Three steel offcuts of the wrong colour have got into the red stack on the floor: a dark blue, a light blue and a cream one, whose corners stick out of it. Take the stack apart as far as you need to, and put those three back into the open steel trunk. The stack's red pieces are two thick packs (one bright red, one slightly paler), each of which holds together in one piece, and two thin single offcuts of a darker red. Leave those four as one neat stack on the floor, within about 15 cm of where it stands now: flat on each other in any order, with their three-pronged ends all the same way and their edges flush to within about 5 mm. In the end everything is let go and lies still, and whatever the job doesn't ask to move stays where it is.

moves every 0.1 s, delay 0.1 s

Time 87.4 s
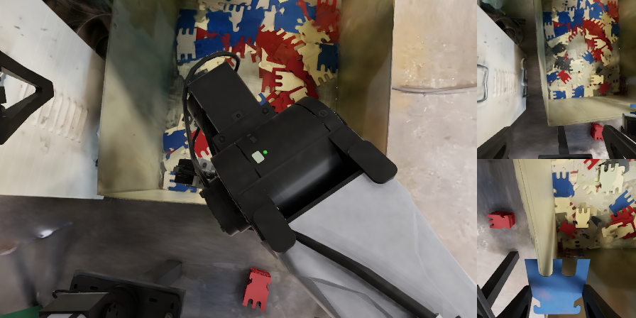C579 R504605266502600498519501598053 L441553285509590543599498483092

R513552552501495501500
R508557553504496502500
R503563549506497503500
R501568545507497503500
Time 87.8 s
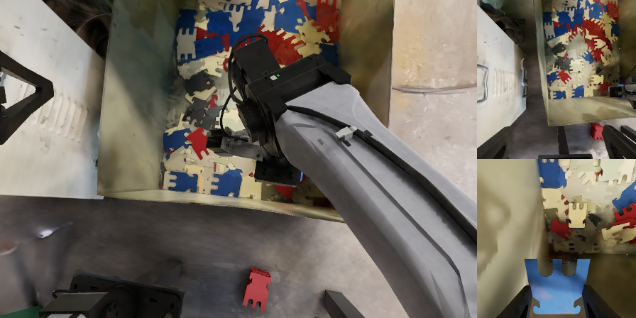C579 R510627278504600493518507598053 L441553285509590543599498483092

R500572537507497503500
R501576530507498503500
R502576522506498502500
R502576518505498502500
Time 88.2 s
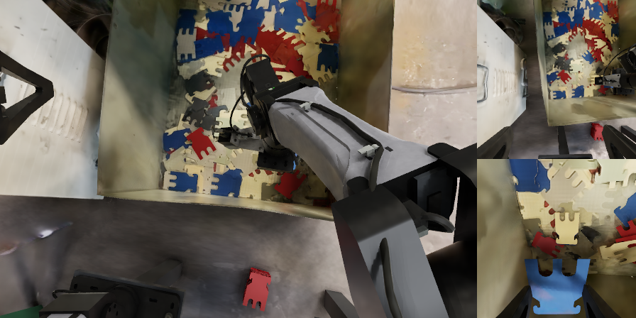C579 R510653284503600494518505598053 L441553285509590543599498483092

R501567516505498502500
R500559515506498502500
R499546517506499503500
R498537520507499503500
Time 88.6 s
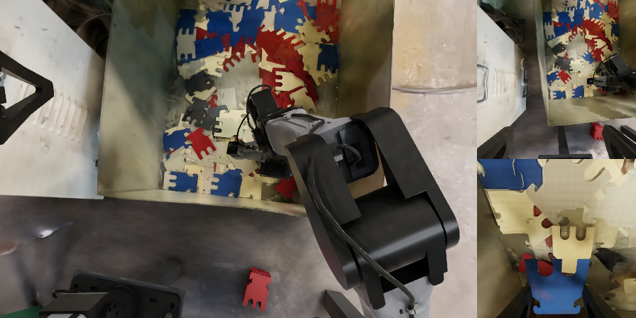C579 R511676283504600493517506598053 L441553285509590543599498483092

R497525521506499503500
R497518520506499502500
R498507518505499502500
R499501515504498502500
